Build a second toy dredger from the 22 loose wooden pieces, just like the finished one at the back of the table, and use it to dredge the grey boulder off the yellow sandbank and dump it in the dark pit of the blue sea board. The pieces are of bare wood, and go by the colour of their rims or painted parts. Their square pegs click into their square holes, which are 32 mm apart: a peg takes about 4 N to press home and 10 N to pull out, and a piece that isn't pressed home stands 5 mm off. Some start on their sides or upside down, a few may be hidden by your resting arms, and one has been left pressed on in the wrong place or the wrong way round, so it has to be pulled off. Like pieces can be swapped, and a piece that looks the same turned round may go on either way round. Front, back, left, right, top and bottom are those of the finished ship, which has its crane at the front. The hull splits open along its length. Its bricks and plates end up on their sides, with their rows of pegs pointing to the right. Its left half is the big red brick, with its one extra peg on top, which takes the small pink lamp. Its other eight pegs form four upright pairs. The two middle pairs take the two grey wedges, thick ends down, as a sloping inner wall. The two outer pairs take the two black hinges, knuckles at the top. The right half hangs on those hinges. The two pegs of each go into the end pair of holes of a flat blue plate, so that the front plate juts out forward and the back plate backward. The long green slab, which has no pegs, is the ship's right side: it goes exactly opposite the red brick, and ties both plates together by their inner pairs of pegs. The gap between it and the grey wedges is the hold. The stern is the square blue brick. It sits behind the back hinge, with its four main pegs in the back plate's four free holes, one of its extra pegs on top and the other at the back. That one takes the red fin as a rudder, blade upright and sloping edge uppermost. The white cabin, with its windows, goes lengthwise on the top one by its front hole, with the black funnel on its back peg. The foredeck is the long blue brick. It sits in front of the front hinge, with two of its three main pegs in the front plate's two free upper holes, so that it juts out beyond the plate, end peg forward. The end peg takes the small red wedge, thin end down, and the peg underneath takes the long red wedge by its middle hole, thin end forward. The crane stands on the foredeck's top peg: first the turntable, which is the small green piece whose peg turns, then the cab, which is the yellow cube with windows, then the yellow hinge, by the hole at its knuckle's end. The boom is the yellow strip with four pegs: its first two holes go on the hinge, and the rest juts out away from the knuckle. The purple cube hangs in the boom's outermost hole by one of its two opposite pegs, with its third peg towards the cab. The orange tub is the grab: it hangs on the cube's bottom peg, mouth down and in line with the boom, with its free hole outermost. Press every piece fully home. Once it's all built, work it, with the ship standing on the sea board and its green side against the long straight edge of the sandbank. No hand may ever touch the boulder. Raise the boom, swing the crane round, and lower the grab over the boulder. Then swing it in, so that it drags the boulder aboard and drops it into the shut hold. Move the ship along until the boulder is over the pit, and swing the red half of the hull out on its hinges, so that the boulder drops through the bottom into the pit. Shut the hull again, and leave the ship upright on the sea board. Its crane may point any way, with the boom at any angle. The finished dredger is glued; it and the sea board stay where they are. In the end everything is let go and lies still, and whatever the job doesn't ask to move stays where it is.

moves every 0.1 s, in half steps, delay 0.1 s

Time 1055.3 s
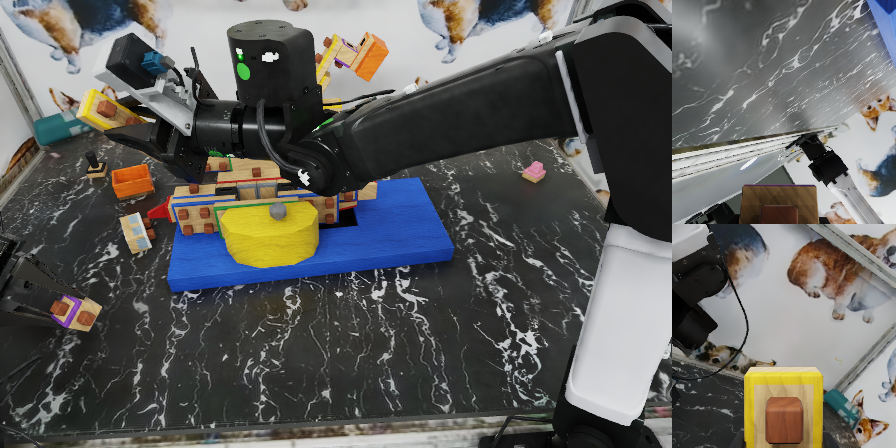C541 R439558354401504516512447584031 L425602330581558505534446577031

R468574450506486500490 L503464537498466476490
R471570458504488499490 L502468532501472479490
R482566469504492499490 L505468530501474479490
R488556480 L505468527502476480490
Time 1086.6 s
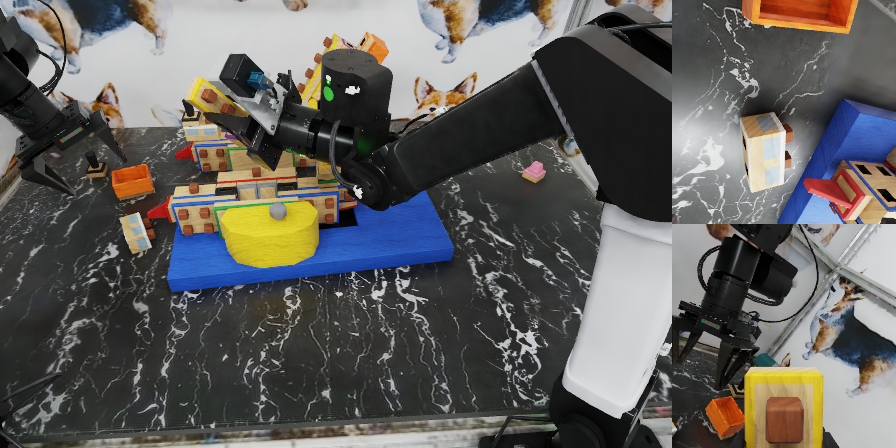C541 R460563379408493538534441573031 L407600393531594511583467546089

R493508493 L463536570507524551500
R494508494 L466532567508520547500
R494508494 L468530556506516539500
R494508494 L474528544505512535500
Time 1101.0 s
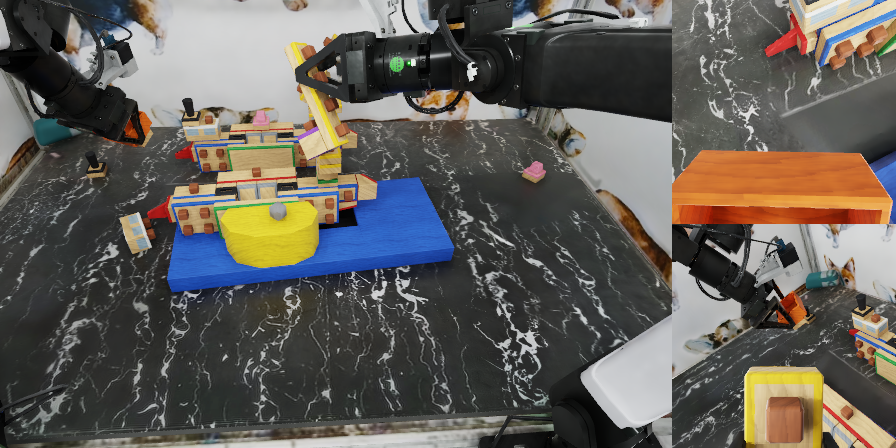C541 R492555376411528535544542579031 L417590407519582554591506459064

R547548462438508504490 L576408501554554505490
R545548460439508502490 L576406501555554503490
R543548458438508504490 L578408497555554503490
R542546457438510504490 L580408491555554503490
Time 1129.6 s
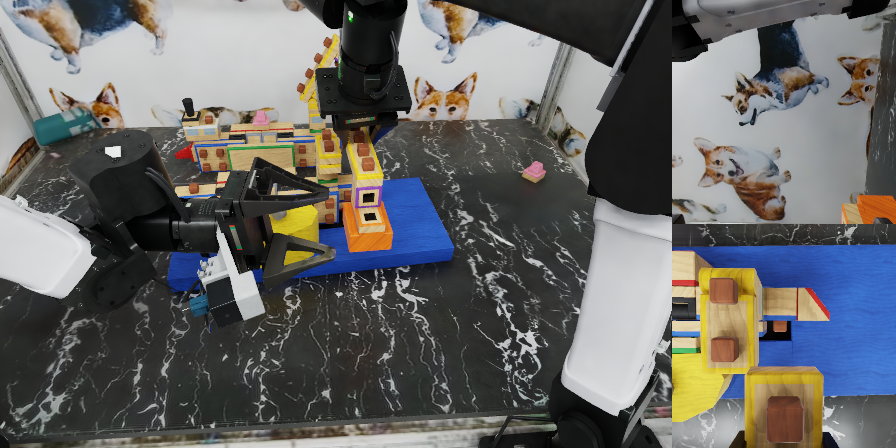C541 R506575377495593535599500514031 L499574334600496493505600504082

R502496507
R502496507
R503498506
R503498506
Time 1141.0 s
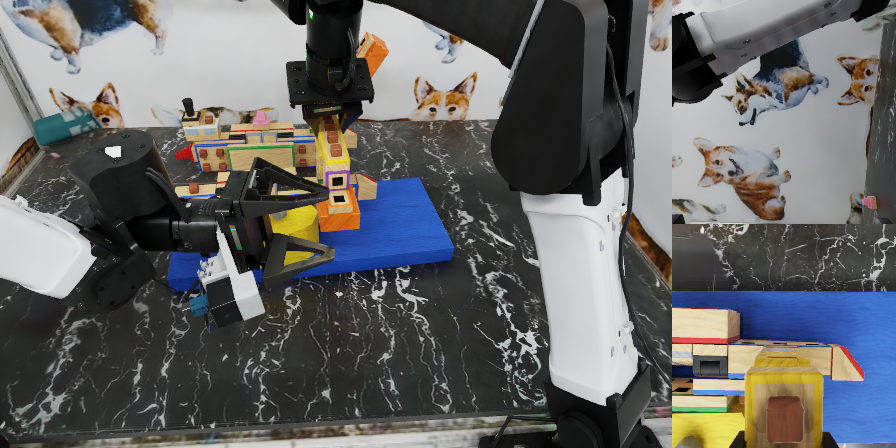C541 R497578389495593536599500516031 L499574334600496493505600504082

R499508501
R497508500
R499508501
R499508501
R497508500
R497508500
R499508501
R499508501
R499508501
R499508501
R499508501
R500508500
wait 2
R500496500
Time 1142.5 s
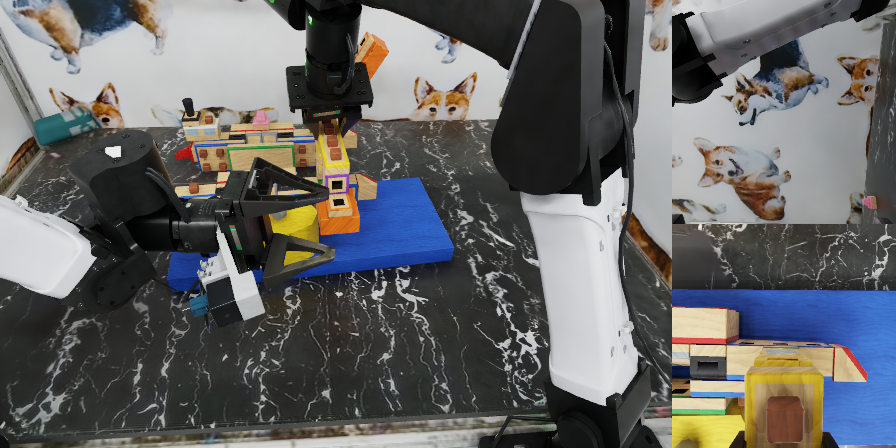C541 R496580389495593536599499516031 L499574334600496493505600504082

R500496500
R501496499
R501496499
R501496499
R501496499
R501496499
R501496499
R501494499
R503492497
R503492497
R503492497
R503492497
R503492497
R503492497
R503492497
R503492497
R503492497
R503492497
R503492497
R503492497
R501494499
R500492500
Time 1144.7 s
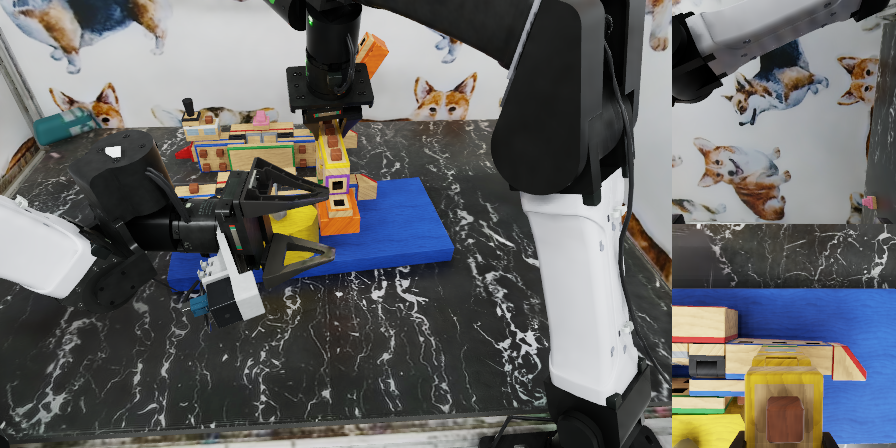C541 R497580389495593535599499515031 L499574334600496493505600504082

R499492501
R499492501
R499492501
R499492501
R499492501
R499494501
R499494501
R499496501
R497498503
hold
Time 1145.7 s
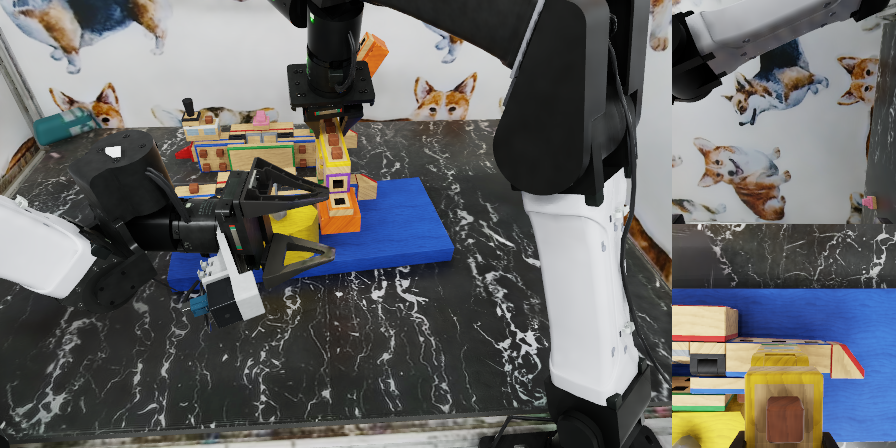C541 R497579389495593536599500515031 L499574334600496493505600504082

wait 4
R497502503
R496502504
R496502504
R496502504
R497506503
R497508503
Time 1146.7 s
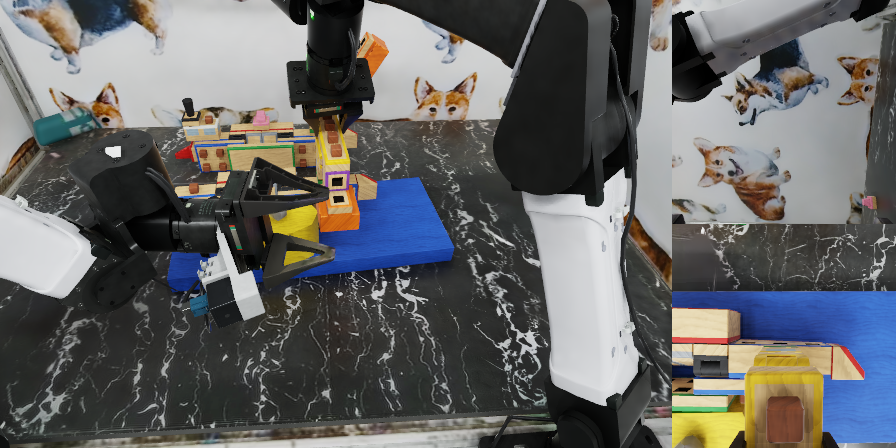C541 R497578389494593537599500515031 L499574334600496493505600504082

R497508503
R497508503
R497508503
R497508503
R497508503
R497508503
R497506503
R497506503
R497506503
R497506503
R497506503
R499508501
R499508501
R499508501
R500510500
R500508500
R500510500
R500510500
R500510500
R500510500
R500510500
R500510500
R500510500
R500510500
R501510499
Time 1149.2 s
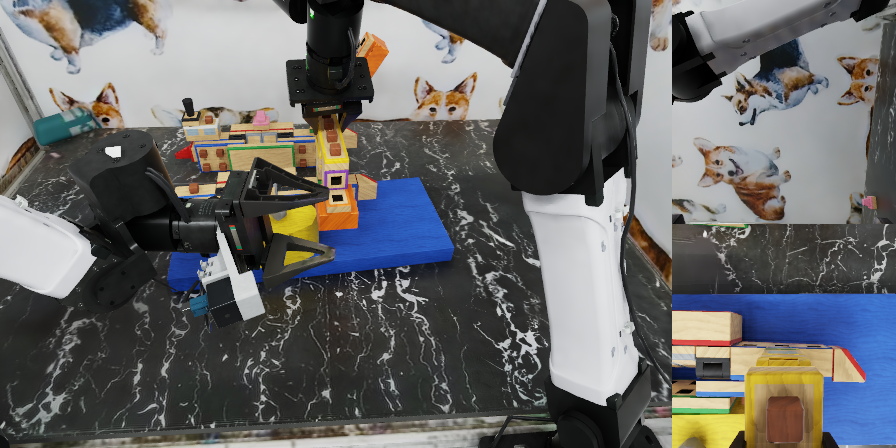C541 R496578389494593537599500515031 L499574334600496493505600504082

R501510499
R503510497
R503512497
R503514494
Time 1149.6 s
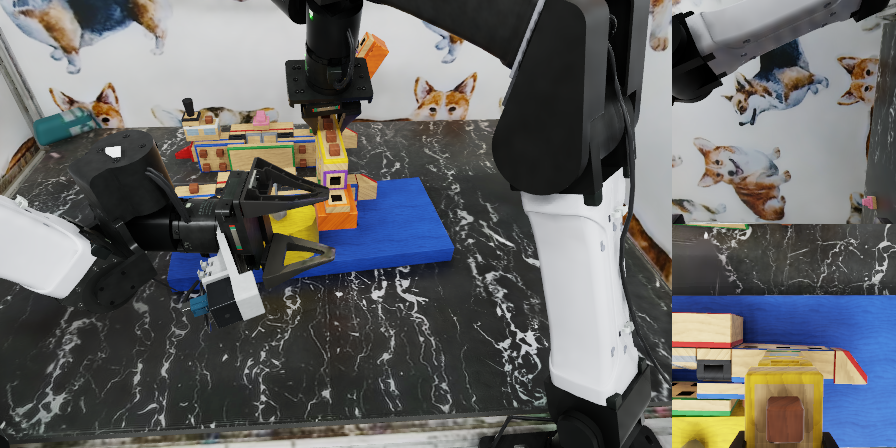C541 R496578390494593537599501515031 L499574334600496493505600504082

R504514496
R504514496
R504512496
R504512493
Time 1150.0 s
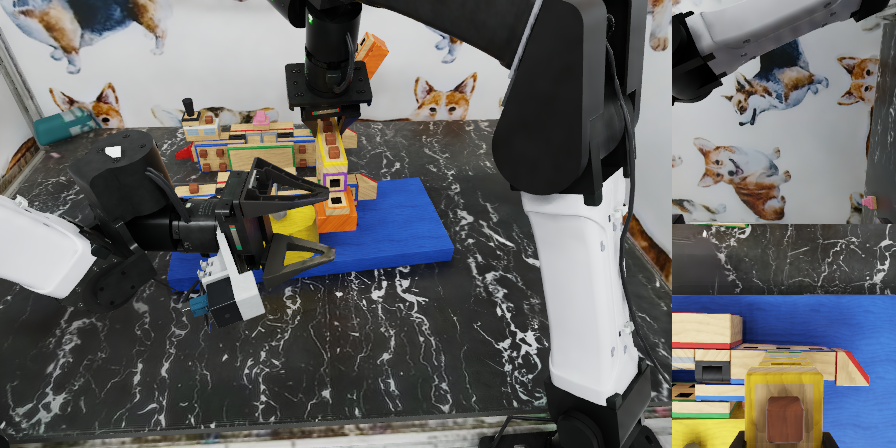C541 R496579390494593537599500515031 L499574334600496493505600504082

R504512493
R506512494
R506512494
R504512493
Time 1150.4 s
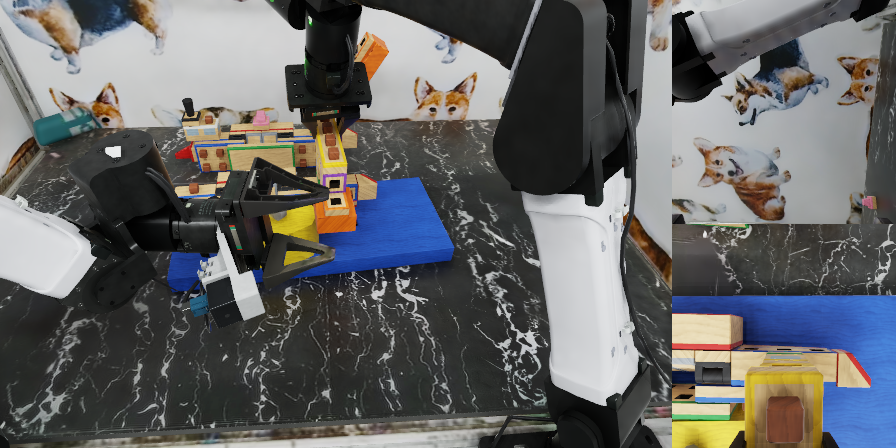C541 R496579390494593537599501515031 L499574334600496493505600504082

R506512491
R506512491
R507512493
R507512493
R507512493
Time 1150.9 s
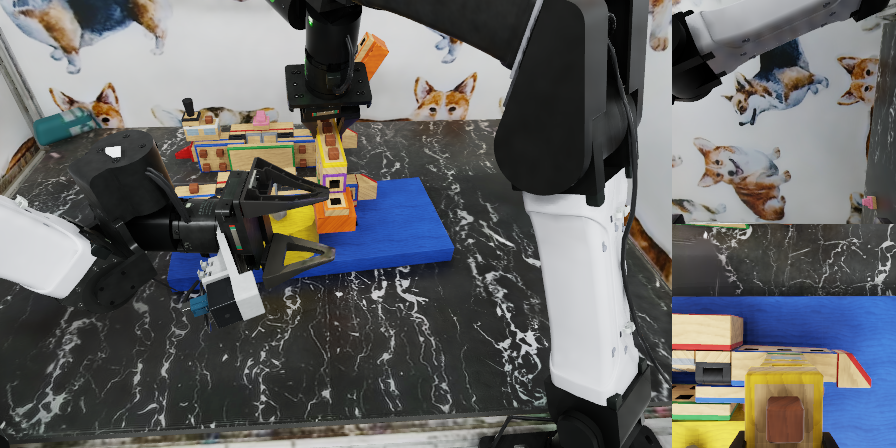C541 R496579390493592538599501515031 L499574334600496493505600504082

R506512491
R506512491
R506512494
R507512493
R507512493
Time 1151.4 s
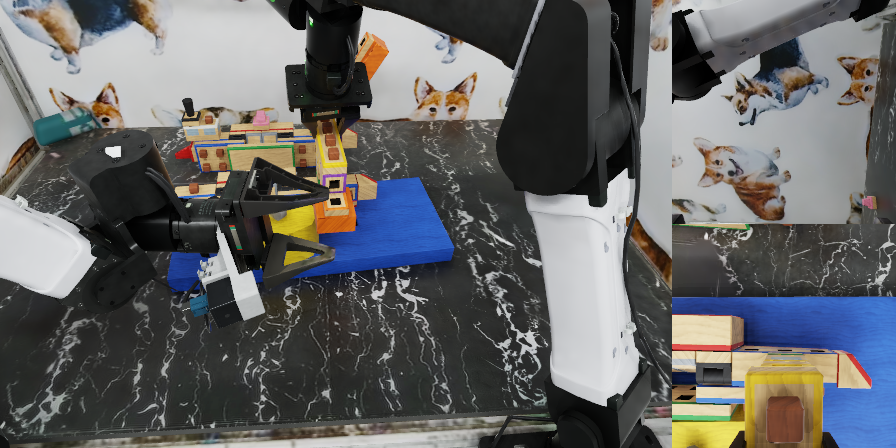C541 R496579390493592538599501515031 L499574334600496493505600504082

R506496491
R506480491496502496490
R506486491496502496490
R504496493
R508510489496502496490
R508510491496502496490
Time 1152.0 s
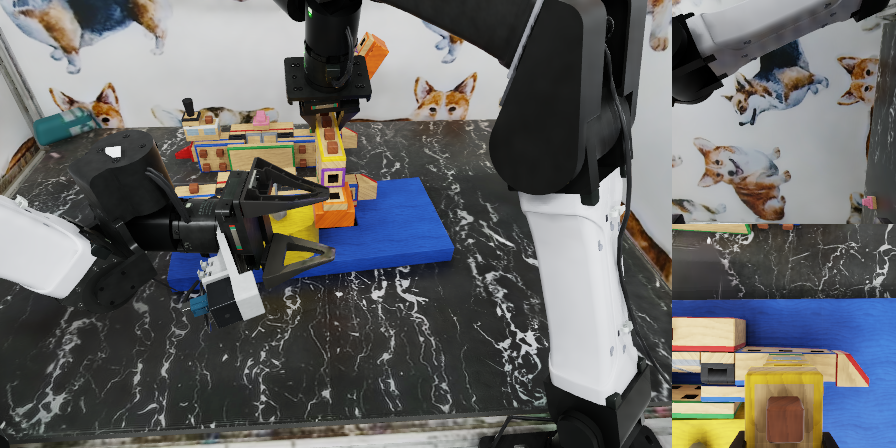C541 R496578390494593537599501514031 L499574334600496493505600504083

R507510490496500496490
R506504491
R507504493
R506502494
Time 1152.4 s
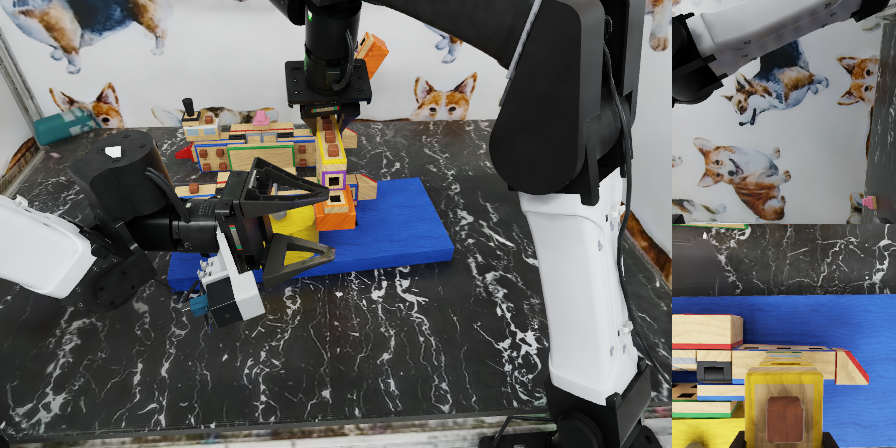C541 R496578390494593537599501514031 L499574334600496493505600504083

R504502493
R504502493
R504502493
R506502494
R504502493
R504502493
R504502493
R504502493
R504502493
R506500494
R506500494
R504498496
R503498497
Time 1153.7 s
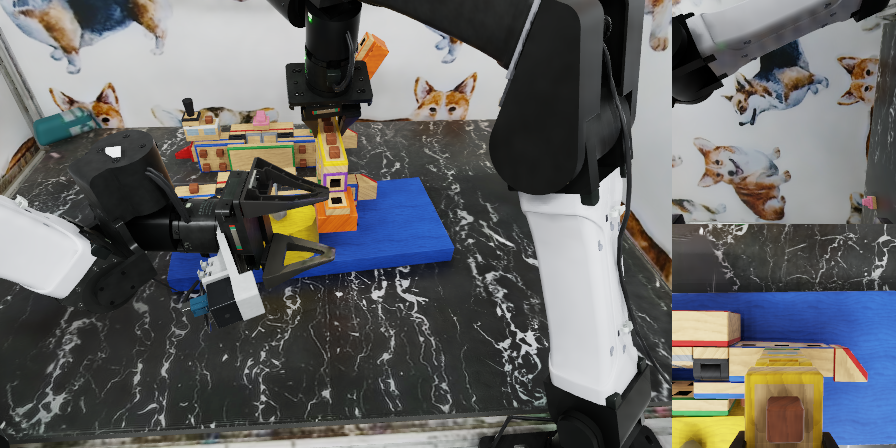C541 R496579389495593536599500514031 L499574334600496493505600504083

R503498497
R501496499
R501498499
R501496499
R501496499
R501496499
R501496499
R501498499
R501500499
R501502499
R501502499
hold
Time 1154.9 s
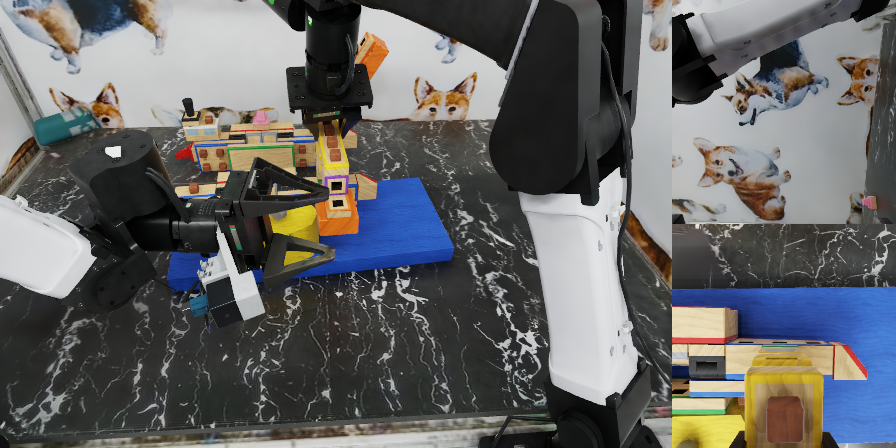C541 R497580389496594535599499514031 L499574334600496493505600504083

R501494501
R501492501
R500496500
R500498500
R500500500
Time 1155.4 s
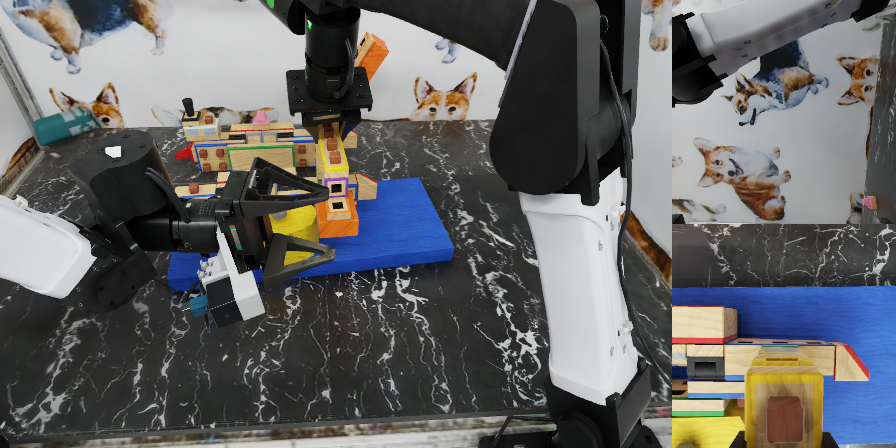C541 R497581389495594535599500514031 L499574334600496493505600504083

hold
hold
hold
hold
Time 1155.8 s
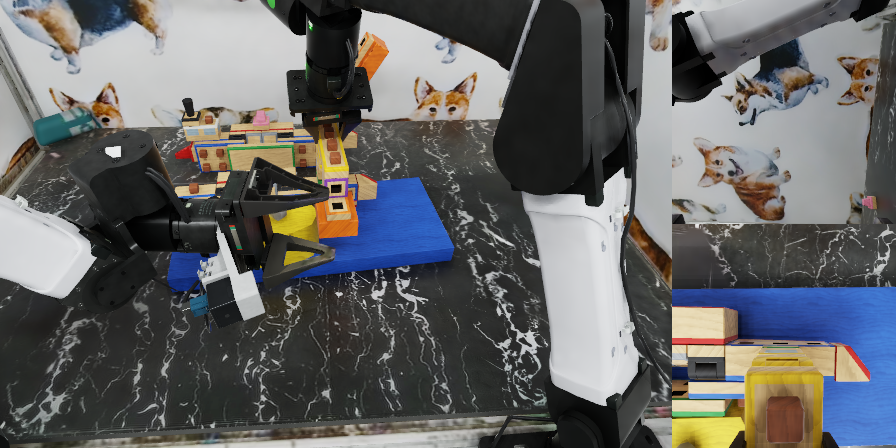C541 R497581389495593535599500514031 L499574334600496493505600504083

R507522490491500494490
R508542480484500490490
R512556473479498488490
R514560469477498486490
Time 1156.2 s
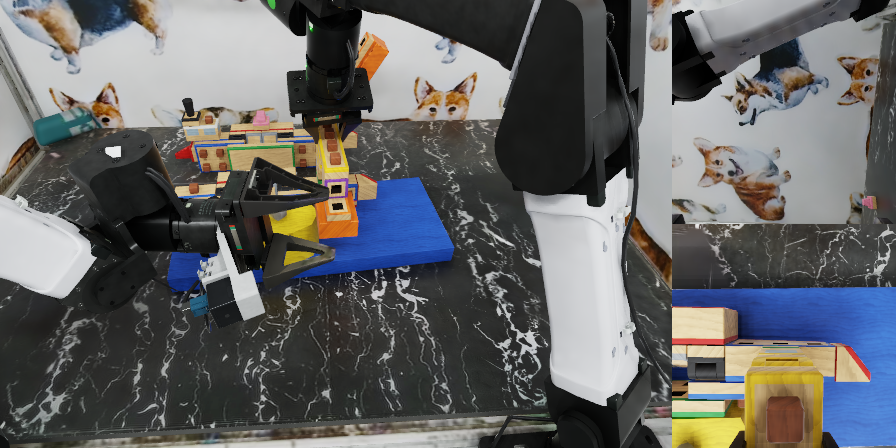C541 R497582389495593535599500514031 L499574334600496493505600504083

R515566467473500485490
R516568463471498484490
R520574459467498482490
R520574459467498482490
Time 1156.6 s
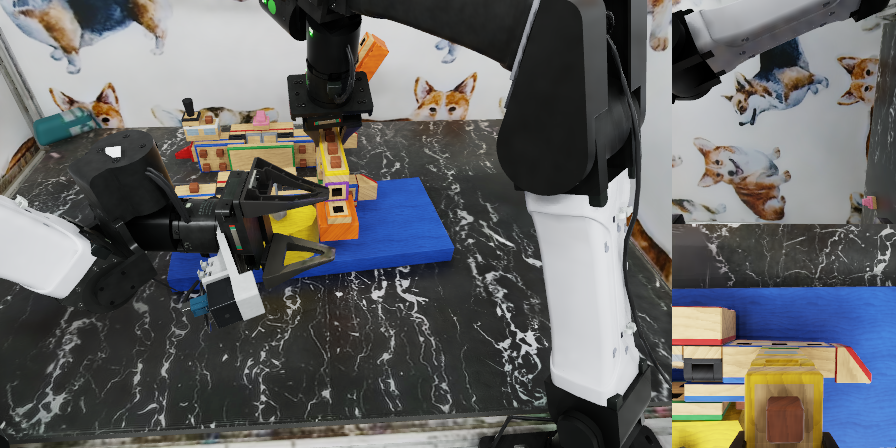C541 R497582389495593536599500514031 L499574334600496493505600504083

R522578457466498481490
R523582453463498478490
R525588449460498478490
R526592447459498477490
R529596444457498475490
R527596446457498475490
R527596446457498475490
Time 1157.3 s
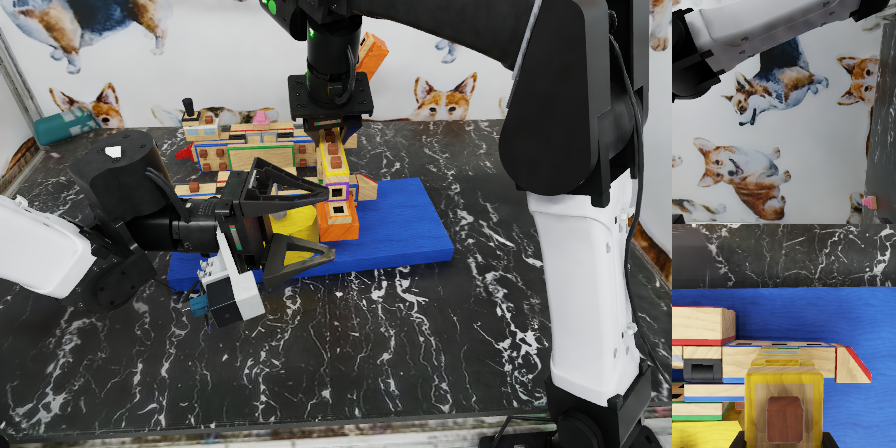C541 R497582389495593536599499514031 L499574334600496493505600504083

R526596444457498475490
R526596444457498475490
R526596444457498475490
R526596444457498475490
R526596444457498475490
R526596444457498475490
R526596444457498475490
R526596444457498475490
R523584450460498478490
R520576456466498481490
R518566461469498484490
R516556466473500485490
R514546471479500488490
R511538477481500490490
R508528483486500492490
R505520489490500496490
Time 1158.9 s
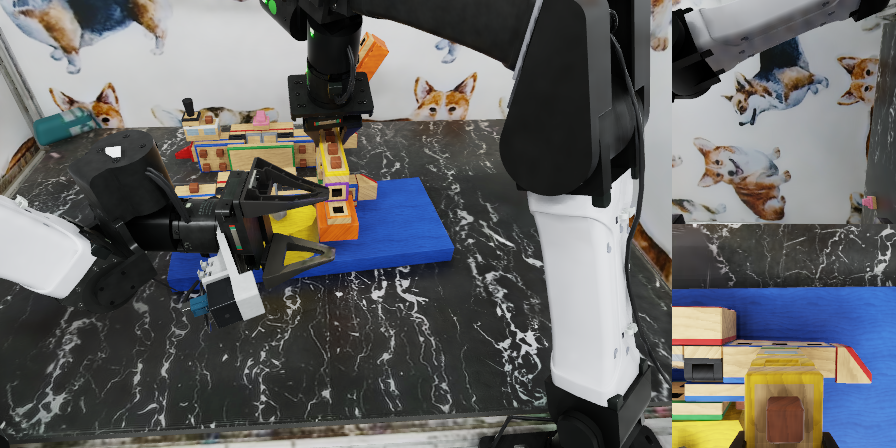C541 R497582389495593536599500514031 L499574334600496493505600504083

R503510494494500497490
R500500497499500499490
R500500497499500499521
R501502496499500499521
R503502497499500499519
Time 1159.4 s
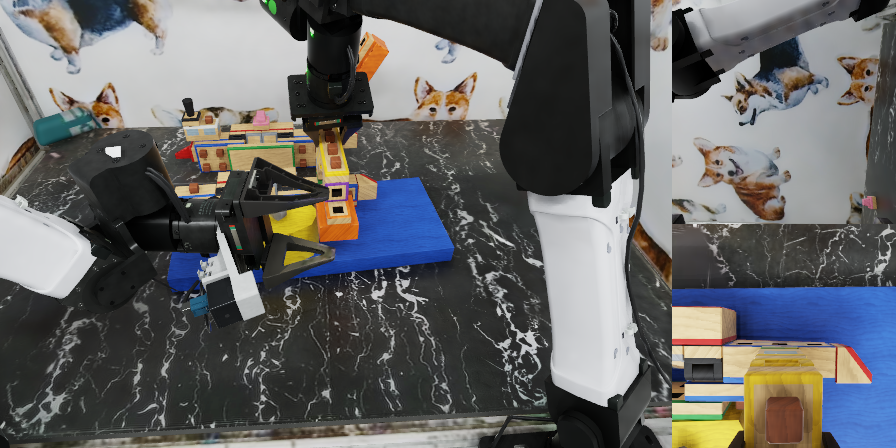C541 R497582389495593536599500514051 L499574334600496493505600504083

R503502497
hold
hold
R500496500
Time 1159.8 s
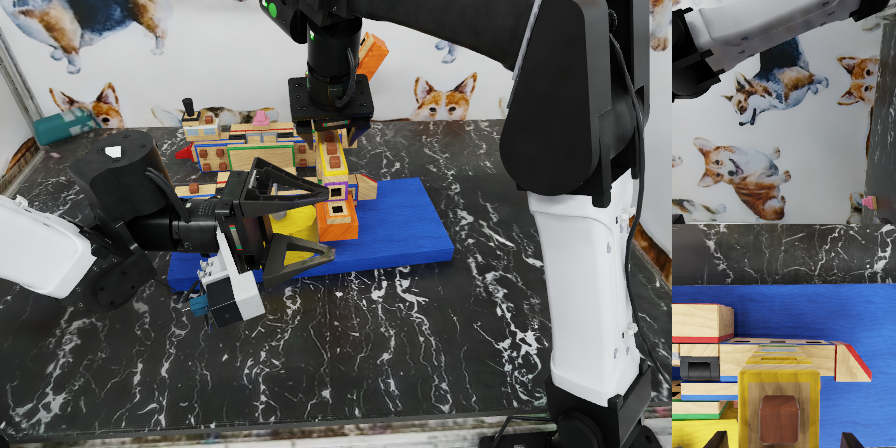C541 R497583388496594535599499514051 L499574334600496493505600504083

R500496500
R500496500
R500496500
R500496500
R500496500
R500496500
R500496500
R500496500
R499496501
R499496501
R499494501
R499494501
R499494501
R499494501
R499494501
R497494503
R497494503
R497494503
R497494503
R497494503
R497496503
